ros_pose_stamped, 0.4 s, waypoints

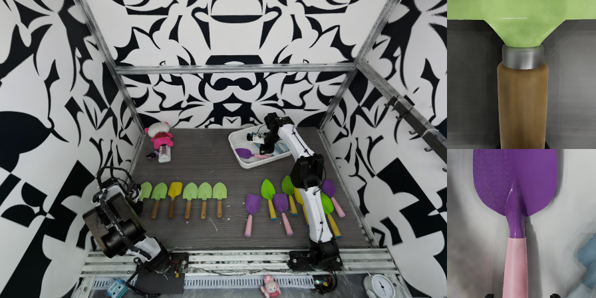R 521 -155 71, 15 22 -96, 96 -26 9, 39. L 192 462 18, 5 1 -100, -1 -100 -1, 23. Camera -120 64 884, 63 -1 -78, -1 -100 0
right_pose: {position: {x: 0.5208, y: -0.1549, z: 0.0707}, orientation: {x: -0.783, y: -0.607, z: -0.127, w: 0.044}}
right_gripper: {position: 0.0391}
left_pose: {position: {x: 0.1916, y: 0.4617, z: 0.0183}, orientation: {x: -1.000, y: 0.007, z: -0.023, w: 0.007}}
left_gripper: {position: 0.0226}

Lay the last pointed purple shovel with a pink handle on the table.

right_pose: {position: {x: 0.5196, y: -0.1499, z: 0.0327}, orientation: {x: -0.787, y: -0.606, z: -0.109, w: 0.047}}
right_gripper: {position: 0.0401}
left_pose: {position: {x: 0.1901, y: 0.4586, z: 0.0173}, orientation: {x: -1.000, y: 0.003, z: -0.017, w: -0.001}}
left_gripper: {position: 0.0000}
